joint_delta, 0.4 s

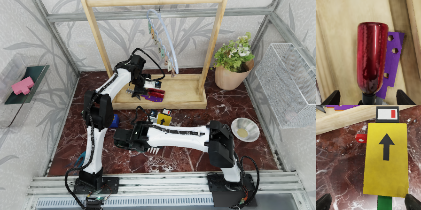R joints 76 115 99 -74 37 95, 191 48 147, 59 -13 -80, -30 -95 -7, 92. L joints -20 133 120 -53 15 84, 496 70 100, 27 -38 -89, -90 23 -37, 70. Camera -145 2 867, 56 1 -83, -2 -100 -3

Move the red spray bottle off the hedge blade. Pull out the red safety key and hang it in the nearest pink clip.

R505515485469502550499 L499506506489499510501
